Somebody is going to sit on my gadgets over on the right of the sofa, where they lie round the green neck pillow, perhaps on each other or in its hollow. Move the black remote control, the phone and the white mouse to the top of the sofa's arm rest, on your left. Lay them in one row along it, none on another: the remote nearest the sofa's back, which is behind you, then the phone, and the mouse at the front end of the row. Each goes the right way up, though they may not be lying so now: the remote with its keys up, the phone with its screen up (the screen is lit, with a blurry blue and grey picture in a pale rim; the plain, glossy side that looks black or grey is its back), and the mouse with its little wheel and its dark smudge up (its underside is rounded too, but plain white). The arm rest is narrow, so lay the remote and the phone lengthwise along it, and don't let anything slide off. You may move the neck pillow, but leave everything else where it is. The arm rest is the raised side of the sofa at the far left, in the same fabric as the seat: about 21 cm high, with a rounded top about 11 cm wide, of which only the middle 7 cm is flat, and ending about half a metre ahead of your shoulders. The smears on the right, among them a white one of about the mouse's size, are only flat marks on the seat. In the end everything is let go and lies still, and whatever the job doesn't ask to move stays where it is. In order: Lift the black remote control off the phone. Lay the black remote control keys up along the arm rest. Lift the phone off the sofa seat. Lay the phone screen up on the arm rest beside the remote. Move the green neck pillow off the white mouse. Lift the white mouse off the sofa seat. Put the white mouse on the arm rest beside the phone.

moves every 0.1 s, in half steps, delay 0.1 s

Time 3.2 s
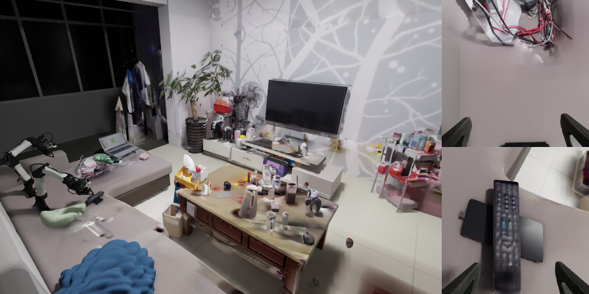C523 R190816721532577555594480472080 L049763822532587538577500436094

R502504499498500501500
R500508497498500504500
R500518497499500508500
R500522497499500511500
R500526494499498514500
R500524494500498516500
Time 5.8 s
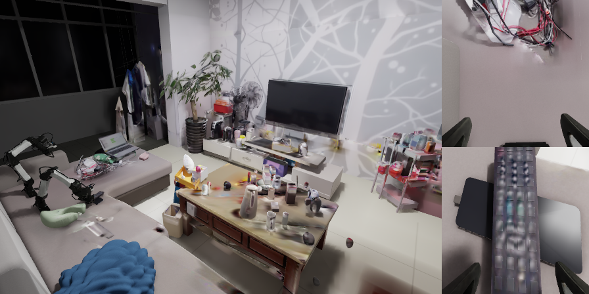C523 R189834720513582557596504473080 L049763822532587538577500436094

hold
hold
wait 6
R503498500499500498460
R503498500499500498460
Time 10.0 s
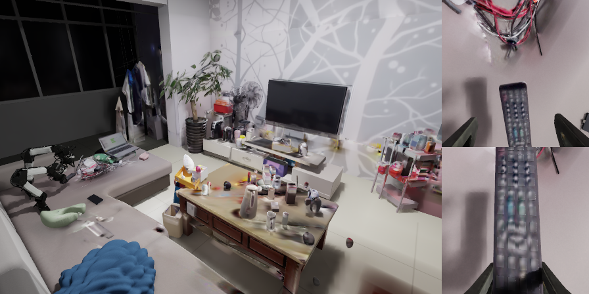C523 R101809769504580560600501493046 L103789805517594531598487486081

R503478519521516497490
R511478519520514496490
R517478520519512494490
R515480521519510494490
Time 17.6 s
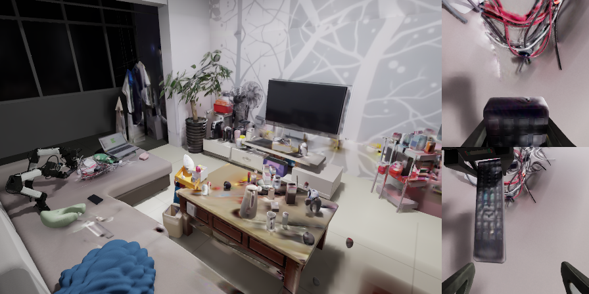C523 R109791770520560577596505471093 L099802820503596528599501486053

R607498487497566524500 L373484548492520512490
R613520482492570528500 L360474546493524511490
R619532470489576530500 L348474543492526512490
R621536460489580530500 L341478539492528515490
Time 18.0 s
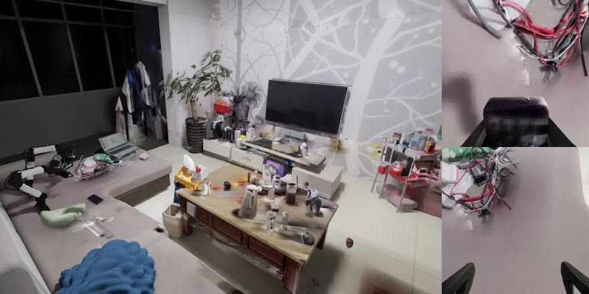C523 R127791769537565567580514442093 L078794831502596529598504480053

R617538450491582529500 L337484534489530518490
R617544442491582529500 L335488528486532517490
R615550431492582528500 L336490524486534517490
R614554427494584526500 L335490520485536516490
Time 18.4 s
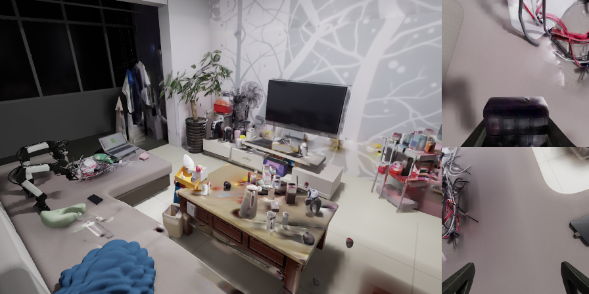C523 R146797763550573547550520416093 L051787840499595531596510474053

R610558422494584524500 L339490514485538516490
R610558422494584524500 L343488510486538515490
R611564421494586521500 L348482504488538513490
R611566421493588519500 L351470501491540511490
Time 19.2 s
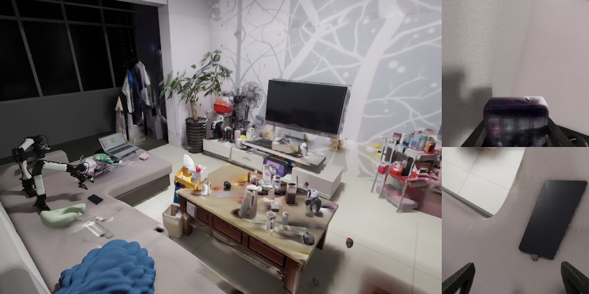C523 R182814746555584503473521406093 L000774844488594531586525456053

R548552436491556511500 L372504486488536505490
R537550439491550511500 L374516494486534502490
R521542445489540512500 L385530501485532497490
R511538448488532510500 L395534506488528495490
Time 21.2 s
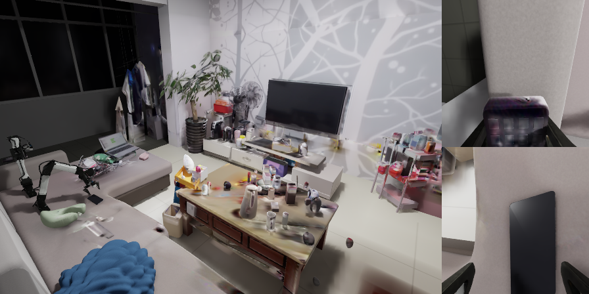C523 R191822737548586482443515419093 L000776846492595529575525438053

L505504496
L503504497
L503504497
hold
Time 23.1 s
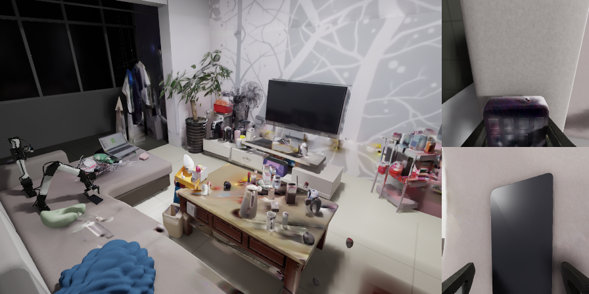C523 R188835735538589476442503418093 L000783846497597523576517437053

R498534501498500507500 L491522511
R500524503 L492514509
R503520503500500503500 L494510508499500498490
R503516503 L494510508
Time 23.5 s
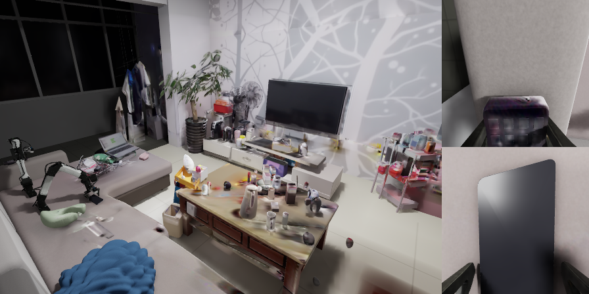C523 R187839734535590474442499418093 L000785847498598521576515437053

R503516503500500503500 L494508508
R504512505 L494506508
R505508506 L495502507
R505508506 L498504504
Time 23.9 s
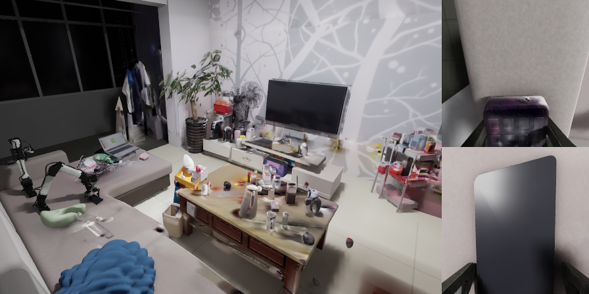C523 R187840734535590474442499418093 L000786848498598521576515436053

R504508505
R504508505
R505508506
R505508506
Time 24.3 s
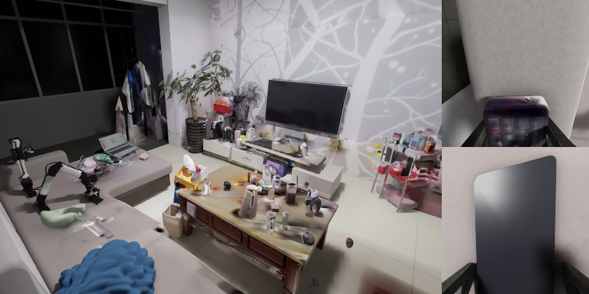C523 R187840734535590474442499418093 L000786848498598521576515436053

R504508505
R503508503
R500508503
R500508503
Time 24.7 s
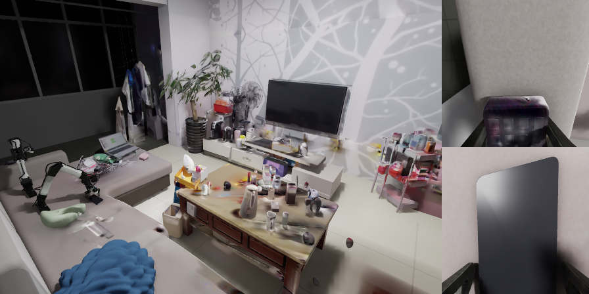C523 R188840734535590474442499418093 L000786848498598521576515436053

R500508503
R498506501
R498508501
R498508501
R498506501
R497508500
R497508500
R496508501501500502460 L500500500500500500540
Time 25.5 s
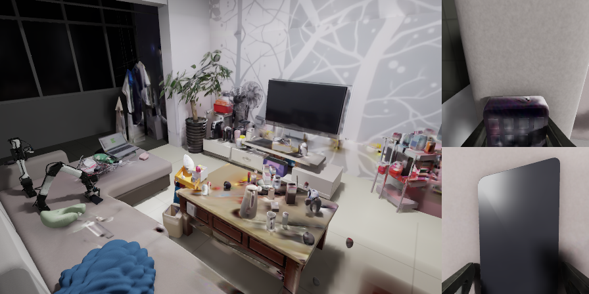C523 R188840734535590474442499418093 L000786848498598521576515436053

R496508501500500503460 L500500500500500500540
R493506498500500503460 L500500500500500500535
R493506498500500503460
R493506498500500503460
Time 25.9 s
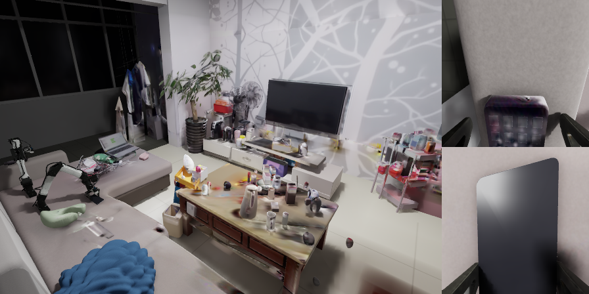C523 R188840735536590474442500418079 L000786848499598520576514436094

R493506498
R493506498
R493506498
R494500500 L500494500501500502500
R494492500501500502490 L498490501503500503500
R498478501503498497490 L498480501505500506500
R500464503506498495490 L497470503508500506500
R498448513512498490490 L497456503512498511500
R495432522520496486490 L496442501516498513500
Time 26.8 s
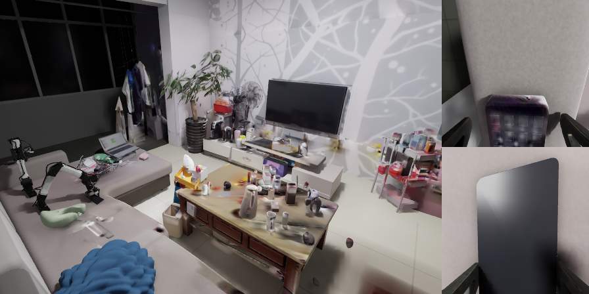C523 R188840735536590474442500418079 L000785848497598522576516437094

R486416539531494481490 L502428496519498516500
R482398552542492475490 L505408493524500519500
R476384573553488470490 L517392483527500522500
R474374593564486467490 L523384475529498525500
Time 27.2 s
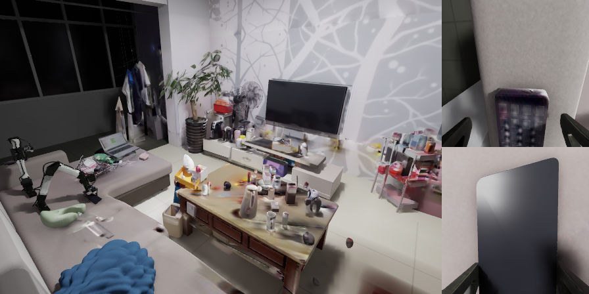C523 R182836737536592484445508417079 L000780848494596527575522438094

R460378613575482468490 L537392463528498523500
R448386624582480472490 L547410457524498519500
R430392634588474477490 L558432463524496513500
R419392643592470482490 L563444472526494509500
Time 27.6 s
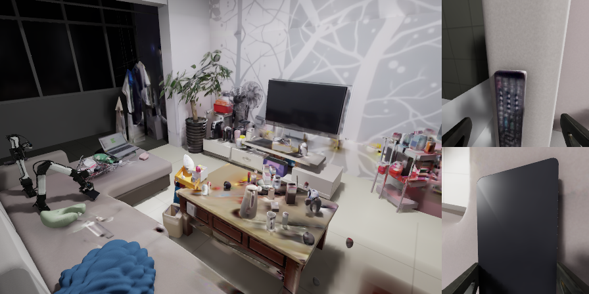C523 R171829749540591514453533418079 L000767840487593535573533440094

R410382648595466485490 L572460483530488501500
R403370651597462488490 L579466493532486494500
R397358651598458492490 L587478507535480483500
R389348647598456495490 L592486519539478475500
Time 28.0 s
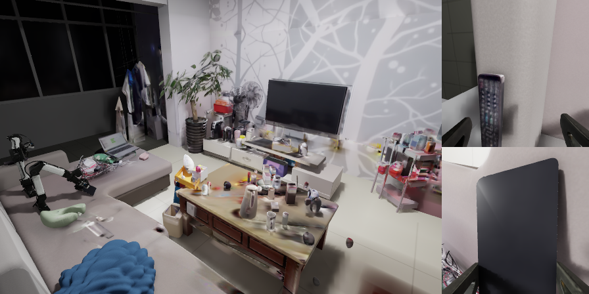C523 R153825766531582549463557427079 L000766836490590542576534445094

R381342641598452498490 L602496534543472464500
R375336633595448500490 L607498545545470457500
R370330622592442503490 L618496555547468447500
R366324614590438504490 L623494561546466440500
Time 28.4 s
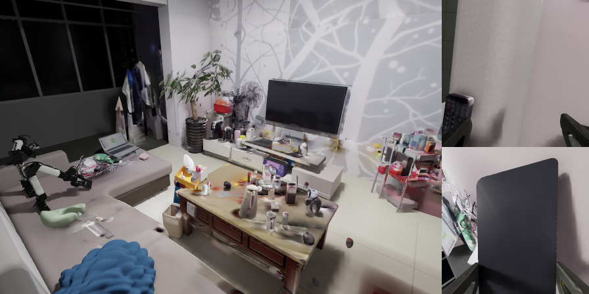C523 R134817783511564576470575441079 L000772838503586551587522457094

R368324597588438504490 L633492554542466432500
R369326583585438504490 L639488549538468428500
R381336567576442503490 L647484537532470423500
R391348554571444503490 L652480527527474421500
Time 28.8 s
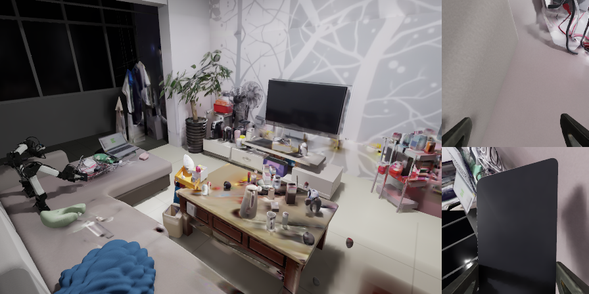C523 R116805796485542590475586456079 L012779842523577559595495469094

R408368540561450500490 L657478518519476418500
R420374529557456499490 L657476511515480416500
R435378519551464495490 L656472506507482415500
R446382514549470492490 L654470502501484415500
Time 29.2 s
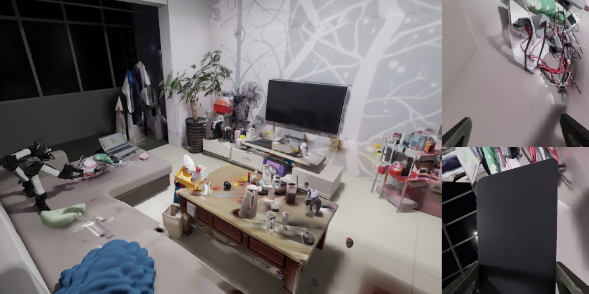C523 R105801801467529590475589462079 L039785839546567559589461475094

R461390510545476491490 L649466499494488416500
R471398506541482489490 L645464497488492415500
R478402505538486489490 L638458495484494416500
R480404504536488487490 L638460492478498419500
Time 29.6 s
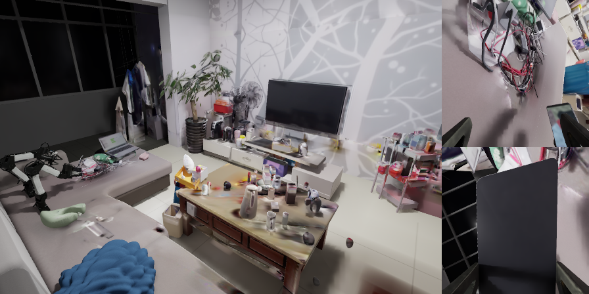C523 R102799802463525589475590464079 L062788835566555551570430485094

R480406504536488487490 L633466489471504423500
R481406503536488487490 L627466486466508426500
R484410503535490489490 L615462483467510431500
R491418502532492488490 L607458477468512435500
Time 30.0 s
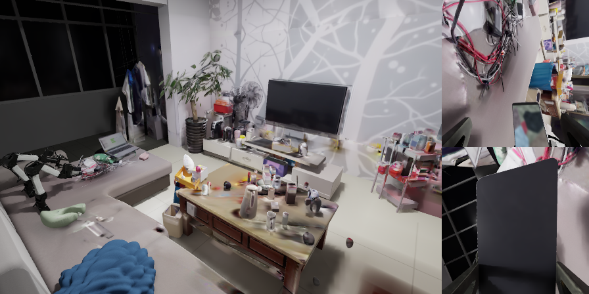C523 R101796802460522589476591467079 L082792831582544536546411503094

R495430504526496488490 L591454477471514441500
R500454503519498492490 L580454476473514447500
R503480503509500495490 L563454478479512454500
L553458476485512461500
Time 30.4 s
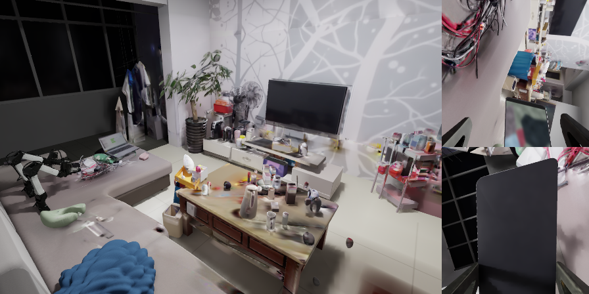C523 R100786803458512590482596479079 L094792827592532523528406521094

R504508502 L538458480491510468500
R504508502 L530460485495508473500
R504508502 L518462490503504479500
R504508502 L512466492507502484500
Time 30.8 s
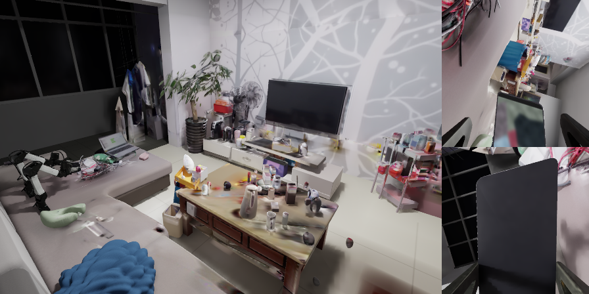C523 R100786803458512590482596479079 L099791825595526517520406528094

R504508502 L508470494508500485500
R504508502 L507472496508500488500
R504508502 L506474498509500489500
R503508500 L506474498509500489500
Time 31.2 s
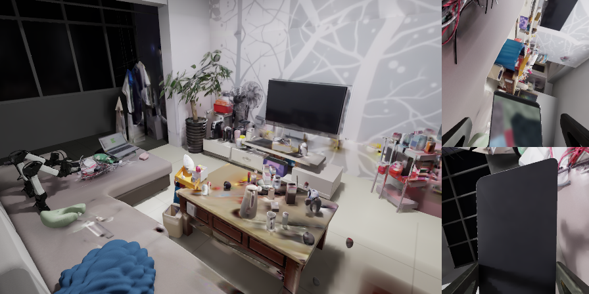C523 R100786803458512590482596479079 L099790824596524517519406528094

R503508500 L504476499509500489500
R503508500 L503480500509500492500
R503508500 L501482502508500494500
R503508500 L501486502505500496500
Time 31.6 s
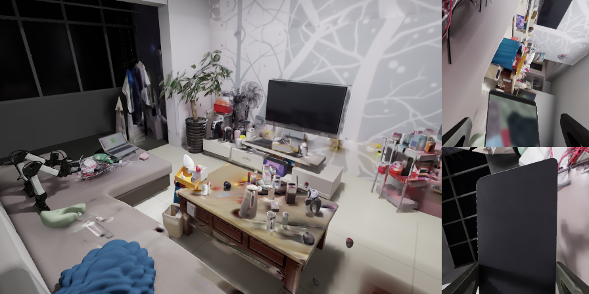C523 R100786803458512590482596479079 L100788824596520517516405526094

R503508500 L500492500
R503508500 L500496500
R501506502
R501506502
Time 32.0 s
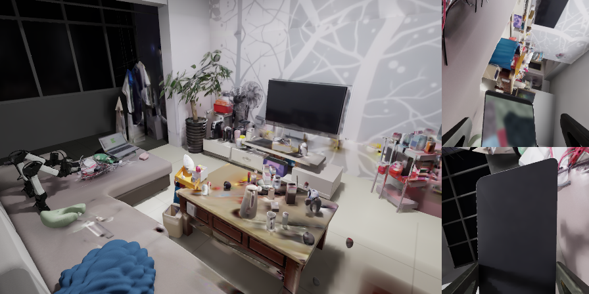C523 R100786803458512590482596479079 L100788824597519517515404525094

R501506502 L502498496
R503506500 L502498493
R501504502 L507500486500504500500
L508500482
L512502477500506500500
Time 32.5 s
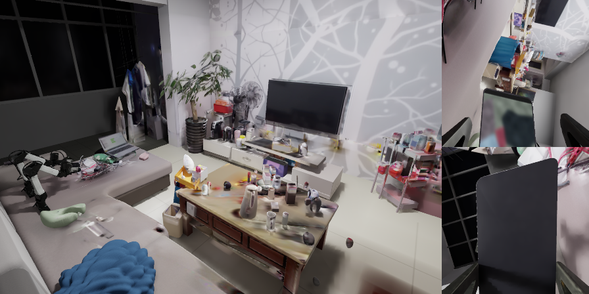C523 R100787803458513590482596478079 L101788822597519515515404525094

L513502473500508500500
L515500471503508500500
L517500467503508500500
L518500466502510499500
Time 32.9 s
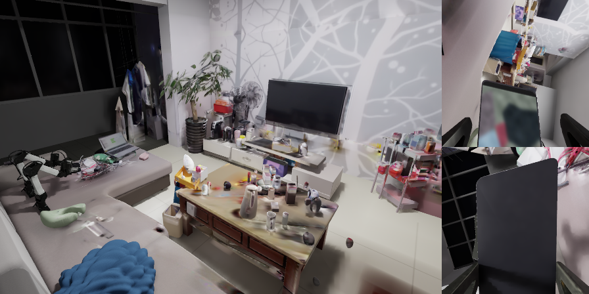C523 R100787803458513590482596478079 L104788817598520510517404524094

L517500467502510499500
L515498474502508499500
L513500476500506500500
L510502481500506500500
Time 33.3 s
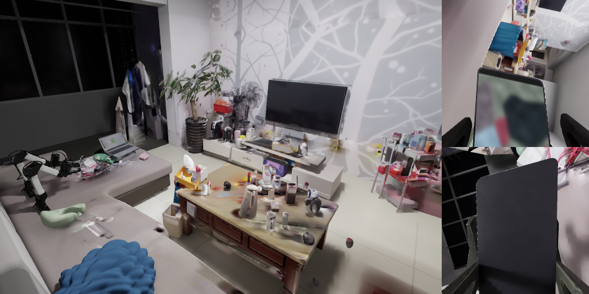C523 R100787803458513590482596478079 L107788812598519504518404523094

L507502486
L503502492
L502502493
hold
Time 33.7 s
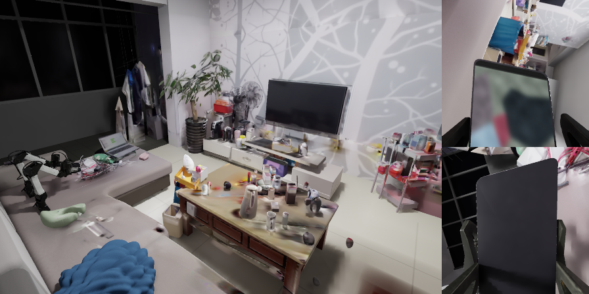C523 R100787803458513590482596478079 L108788809598519502518404522094

hold
L498500504
L498500504
L498500504
L498500504
L498498504
L500498503
hold
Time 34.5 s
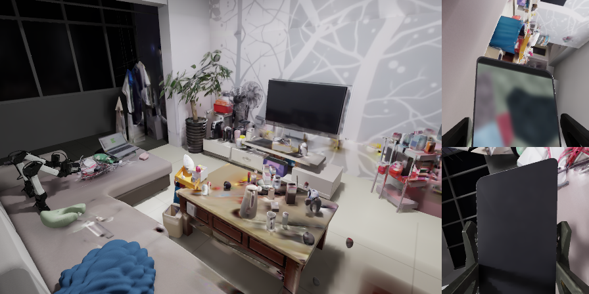C523 R100787803458513590482596478079 L108789809598519502518404523094

hold
hold
hold
L500498500500502500460
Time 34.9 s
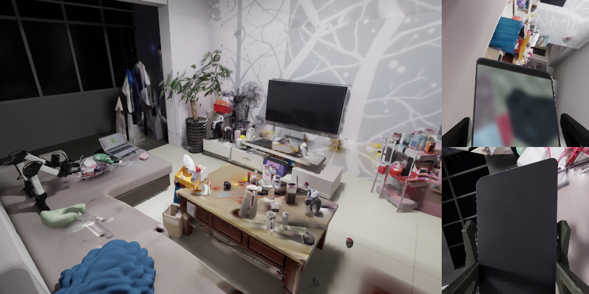C523 R100787803458513590482596478079 L108789809598519502518404523094

L500498500500502500460
L500496500502502499460
L500498500502500499460
L500498500502502499460
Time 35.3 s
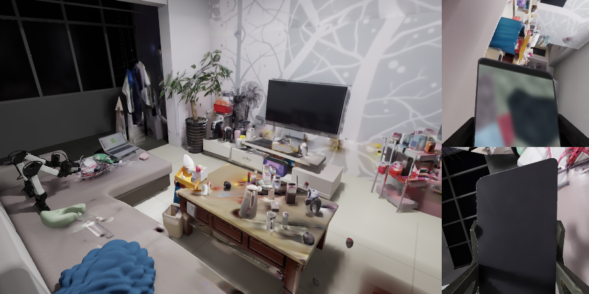C523 R100786803458513590482596478079 L108789809598519502518404523081

hold
hold
R500502500500500500515
R500502500500500500515
R500502500500500500514
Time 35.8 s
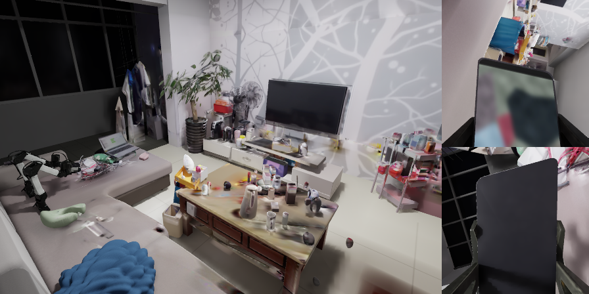C523 R100786803458512590482596478093 L108789809598519502518404523081

R500504497
R500506497
R500506497
R505506496498502501500 L498498504501498502490
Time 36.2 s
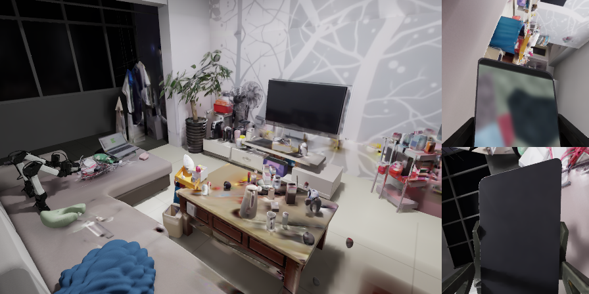C523 R100786803458512590482596478093 L108789809598519502518404523081

R510506497 L495498510
R522506492499508498500 L488496520504494502490
R534506487499512498500 L480492533507490502490
R551506477498518491500 L468486546515488505490
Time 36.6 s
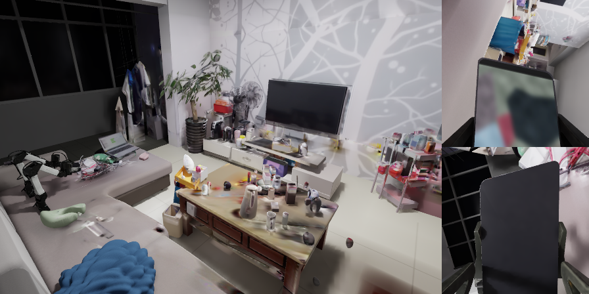C523 R102786803460512591482596479093 L107789811598519503518404521081

R559508468497522487500 L459480551521486509490
R569510451495528478500 L444470558530484514490
R573516438491532474500 L434460564538484517490
R581528420486538468500 L419454575548482522490
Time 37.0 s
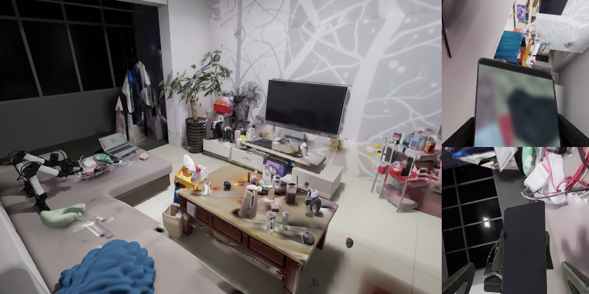C523 R114783798474513596490598484093 L099788820596523514522403511081

R586542410479542463500 L406456581552482530490
R592552395472544458500 L392464579555484540490
R594556385467544452500 L379470577556488547490
R592562374461542452500 L368478571555492555490
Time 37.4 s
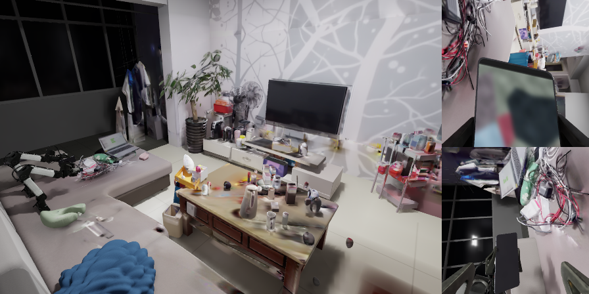C523 R131782784501519598509598481093 L083781835589530533536407487081

R588566366456540451500 L360484564552496558490
R585570359450536456500 L355492555546502563490
R581572355448534460500 L351496551540508566490
R577568350445528466500 L350500546533514569490
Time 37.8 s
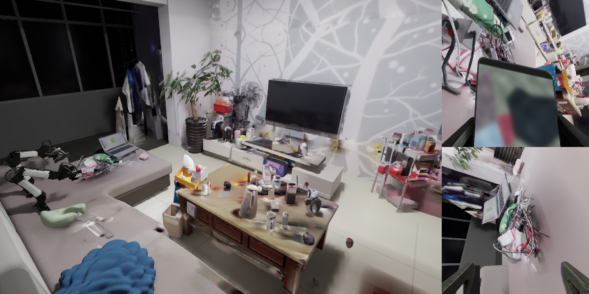C523 R150786763532531589527587460093 L058775850576541551561429466081

R573556348443524467500 L349512545526518570490
R565540345443518470500 L347520533517522569490
R560528346443514473500 L346520523512526569490
R548530343442510478500 L350516518508528564490
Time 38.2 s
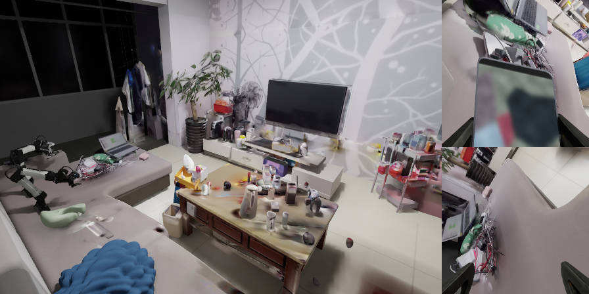C523 R166789736556543571532567434093 L030773863560555558580461454081

R536538343441506487500 L353516515505528561490
R521540340441504493500 L359524513500528555490
R511536341441502498500 L366528512498526549490
R501536338440498504500 L380532511494524539490
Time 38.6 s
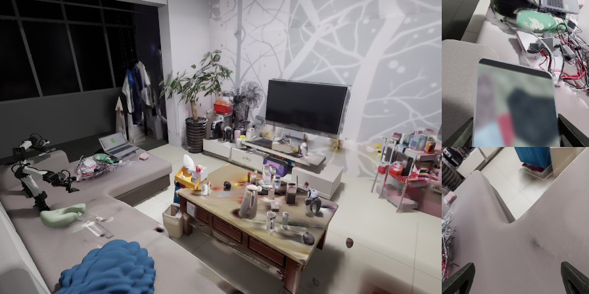C523 R176791707567555550530542414093 L004772872546565560583492445081

R497538339441496511500 L393532507490522532490
R490546340440494519500 L416532503490518522490
R482554344443492525500 L432534500489514515490
R475556353446490533500 L452536493487510506490
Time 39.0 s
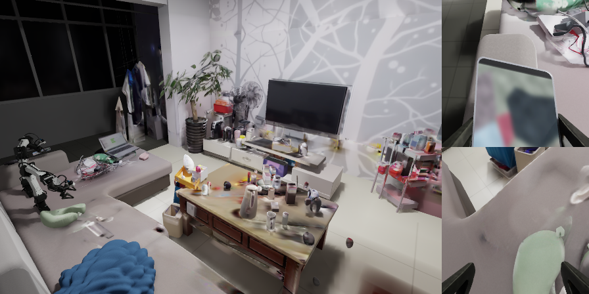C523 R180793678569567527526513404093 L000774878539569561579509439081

R471556362452488536500 L462532496487506500490
R469554384459488538500 L475528492486504496490
R468554401464488538500 L485524489485502495490
R468550425474488538500 L497522484485502492490
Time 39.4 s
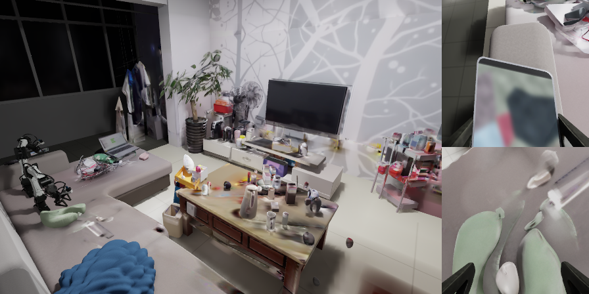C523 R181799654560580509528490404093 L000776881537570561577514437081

R468546438482490537500 L506520479484500490490
R465540459490492532500 L509518477482500489490
R462536474495496528500 L507518478482500489490
R462528496503496521500 L507518478482500489490
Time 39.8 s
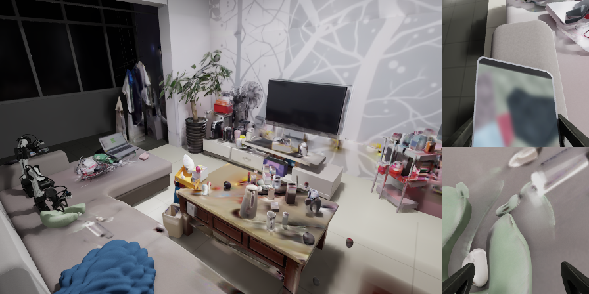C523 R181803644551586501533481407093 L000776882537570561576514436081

R468522506506498519500 L507520478482498489490
R471520512509500516500 L510520478484498490490
R473518515510500515500 L510514481487500490490
R473520515512500514500 L508510485491500492490
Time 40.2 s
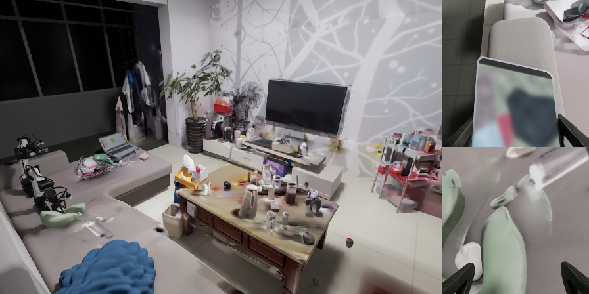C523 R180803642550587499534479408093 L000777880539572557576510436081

R475520516512500514500 L506506492493500495490
R476518515510502512500 L505502496
R482512513509502511500 L504498499
R487508509508502506500
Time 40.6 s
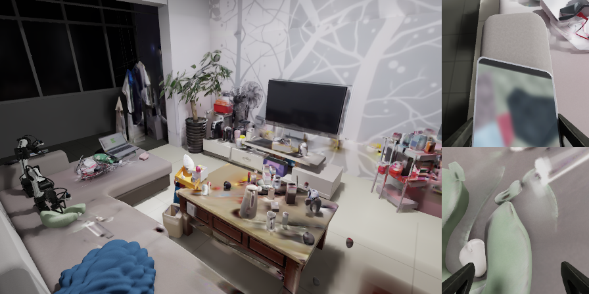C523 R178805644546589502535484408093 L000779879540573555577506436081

R491504505 L501496502
R497502503 L501496502
L501496502
R503500503
